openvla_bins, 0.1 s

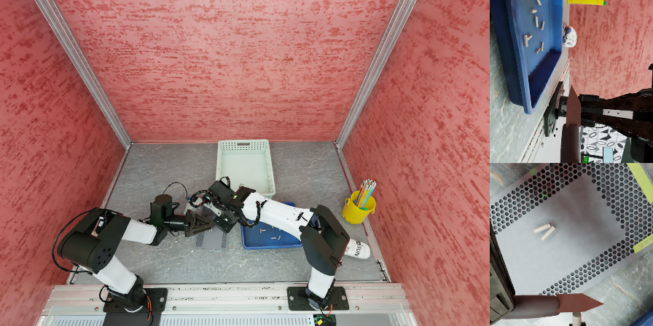R -76 221 840, -27 46 85, 58 -62 52, 4. L -127 231 830, 99 12 10, 15 -64 -75, 10. Camera 888, 0 -64 -77

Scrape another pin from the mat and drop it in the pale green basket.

132 125 130 128 131 131 0 129 129 127 127 130 129 0
